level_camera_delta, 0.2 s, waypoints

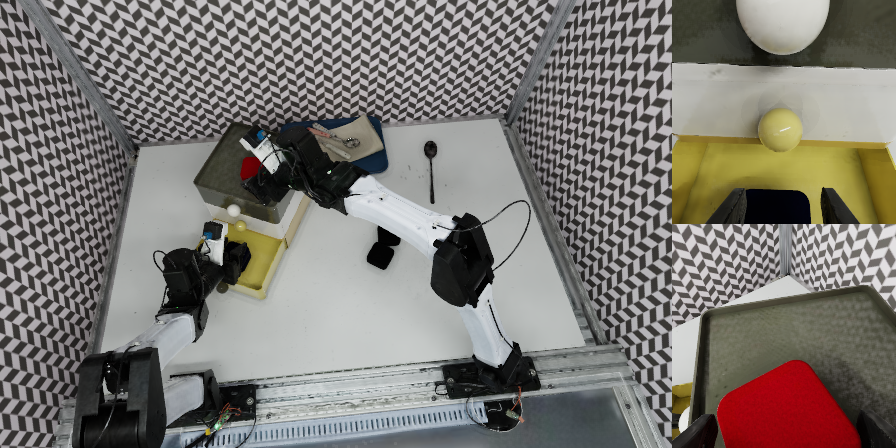R -179 699 530, -75 47 46, 52 0 85, 84. L -253 846 427, 30 40 86, 95 -3 -32, 43. Camera 942, -1 87 49, 100 2 0

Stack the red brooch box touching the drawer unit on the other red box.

R500500500500500500501 L500486506506501500501
